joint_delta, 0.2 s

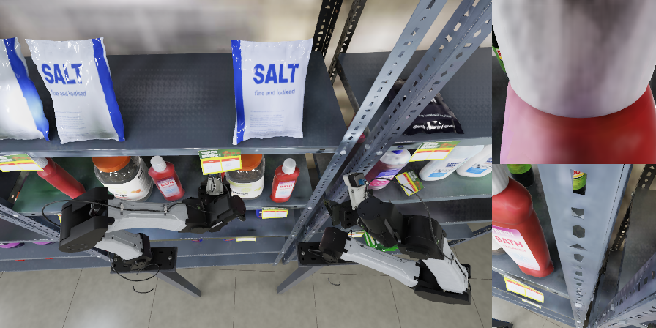R joints 62 9 52 -84 33 27, 109 -301 607, 77 30 -56, 35 -94 -2, 83. L joints -76 81 42 -14 -65 -49, 218 60 534, 94 -3 -34, -4 -100 -2, 45. Camera -189 -9 1302, 52 -3 -86, -4 -100 2

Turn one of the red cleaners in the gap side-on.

R500500500500500500499 L515502536500442496455
